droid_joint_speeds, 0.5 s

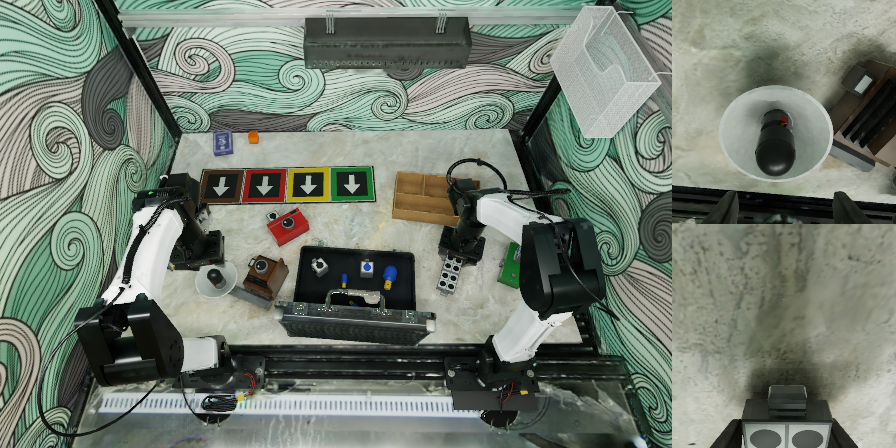R joints 8 101 61 -53 0 29, 278 -265 25, -6 0 -100, -37 -93 2, 44. L joints 8 76 65 -78 0 -1, 211 332 137, 0 0 -100, 13 -99 0, 53. Camera -136 26 888, 52 2 -85, 1 -100 -2

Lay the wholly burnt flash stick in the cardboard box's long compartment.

[-0.12, 0.19, 0.74, -0.47, -0.25, -1.14, 0.70, 0.00, 0.00, 0.00, 0.00, 0.00, 0.00, 0.41]
